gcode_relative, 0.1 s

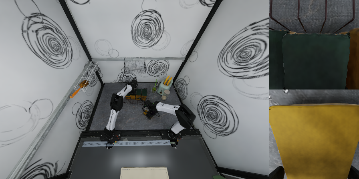R 191 -125 31, 0 1 -100, 66 -75 0, 90. L 470 81 85, 31 -3 -95, -13 -99 -1, 54. Camera -129 65 889, 64 -1 -77, -2 -100 0

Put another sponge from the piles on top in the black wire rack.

T1 G91 G1 X-0.3 Y0.2 Z-0.7 A0.3 B0.1 C0.0 S50.0
T2 G91 G1 X0.1 Y-0.2 Z0.4 A0.2 B0.0 C0.0 S66.8
